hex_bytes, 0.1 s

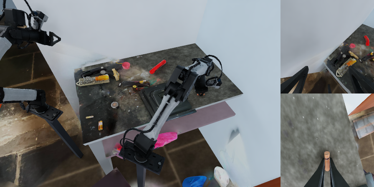R 376 792 650, 31 95 -1, -2 -1 -100, 12. L -475 493 798, 37 54 75, 90 -2 -43, 94. Camera 806, 0 77 63, 100 0 0

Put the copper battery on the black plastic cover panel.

800800800800800800FF4800800800800800800000
